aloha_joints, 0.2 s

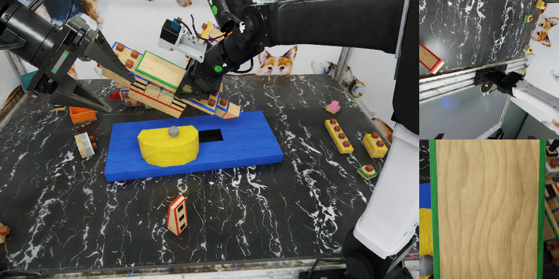R joints 29 97 82 -30 -25 -40, 367 -9 202, 33 68 -66, 94 -25 22, 64. L joints -28 75 88 -76 38 -52, 183 83 299, 2 -73 -69, 23 -67 71, 56. Camera -158 -35 505, 74 -4 -67, -6 -100 0
[-0.492, 1.301, 1.539, -1.321, 0.671, -0.909, 0.61, 0.505, 1.687, 1.425, -0.527, -0.428, -0.692, 0.69]

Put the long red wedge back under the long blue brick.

[-0.473, 1.376, 1.507, -1.342, 0.739, -0.944, 0.62, 0.491, 1.615, 1.467, -0.581, -0.406, -0.608, 0.25]
